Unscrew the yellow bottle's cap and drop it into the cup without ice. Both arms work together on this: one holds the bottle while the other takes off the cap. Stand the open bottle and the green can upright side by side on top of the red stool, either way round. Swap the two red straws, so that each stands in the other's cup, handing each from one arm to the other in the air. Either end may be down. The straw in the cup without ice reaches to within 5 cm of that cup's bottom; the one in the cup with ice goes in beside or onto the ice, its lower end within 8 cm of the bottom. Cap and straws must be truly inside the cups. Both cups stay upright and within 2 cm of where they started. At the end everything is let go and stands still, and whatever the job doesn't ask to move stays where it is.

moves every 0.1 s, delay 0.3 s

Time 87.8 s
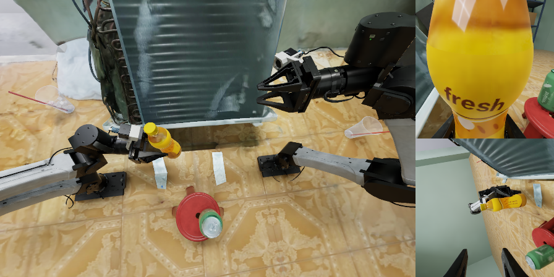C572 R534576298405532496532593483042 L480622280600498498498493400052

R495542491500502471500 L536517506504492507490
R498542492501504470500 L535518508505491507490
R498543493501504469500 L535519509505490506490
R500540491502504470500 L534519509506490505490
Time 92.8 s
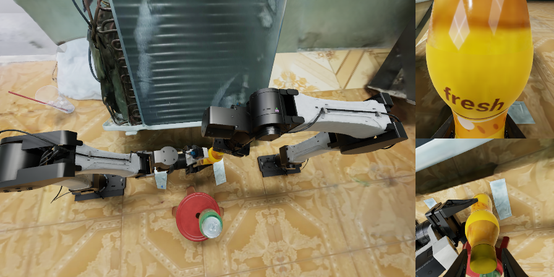C572 R521626280483599498597516481042 L514655279593533518518502402052

hold
hold
hold
hold
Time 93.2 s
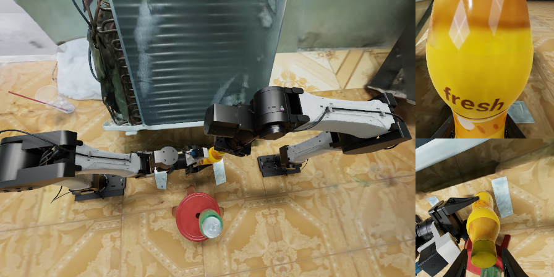C572 R521625279481598497596518480042 L514655279593533518518502402052

R500500500500500500460
R500500500500500500460
R500500500500500499472
R500500500500500499472
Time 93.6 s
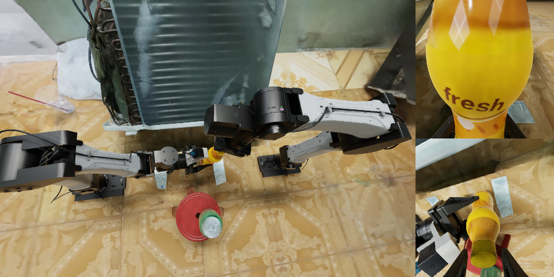C572 R521625279481598497596518480035 L514655279593533518518502402052

R500500500500500499472
R500500500505478500490
R499500500509456501490 L500501500
R499500500513438502490
R499500500515429502490 L499502500
R500500500516424502490 L499502500
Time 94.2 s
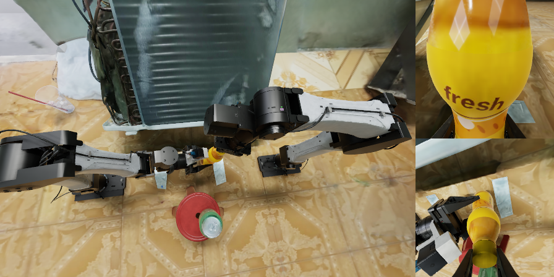C572 R521625279481598497598519488029 L514655279593533518518502402052

R500500500516422502490 L499503500
R501500500517421502490 L499503499
R501500500517421501490 L499503499
R502501501517421501490 L498503500
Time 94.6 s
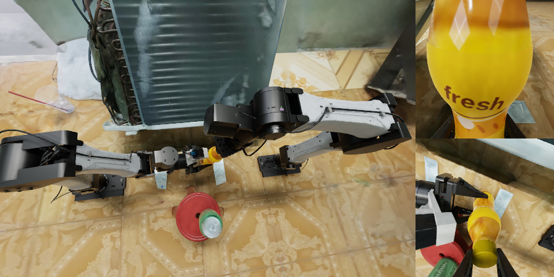C572 R520625279480598497583518552029 L514655279593533518518502402052

R501501501517421502490 L498503500
R501500501517421502490 L498501500
R500500501517421502490 L499501499
R500500501517421502490
